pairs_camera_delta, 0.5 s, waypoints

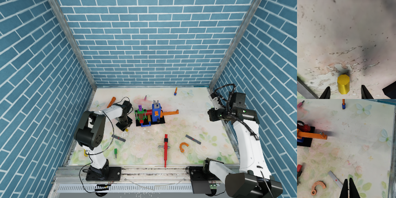R 360 81 718, -14 5 99, 97 -18 15, 0. L -167 217 903, 2 64 76, 66 -58 48, 43. Camera 861, -1 -64 -77

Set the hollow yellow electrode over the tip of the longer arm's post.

R: position x=+0 y=+0 z=+0 rotation rx=+0.1 ry=+0.0 rz=+0.0 | L: position x=-2 y=+13 z=+12 rotation rx=+0.0 ry=-0.3 rz=+0.4 grip=+1
